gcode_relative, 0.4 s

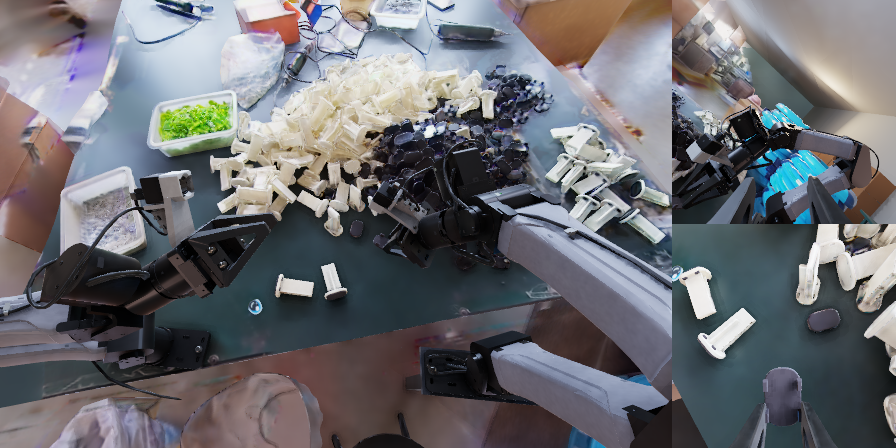R 211 -140 102, 14 59 -80, 90 -41 -14, 27. L 120 40 316, 41 -86 32, -74 -10 67, 39. Camera -44 -80 628, 48 8 -87, 8 -100 -5

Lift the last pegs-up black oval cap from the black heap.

T1 G91 G1 X-9.1 Y13.3 Z47.5 A14.2 B5.1 C1.0 S22.0
T2 G91 G1 X5.0 Y-10.3 Z-16.3
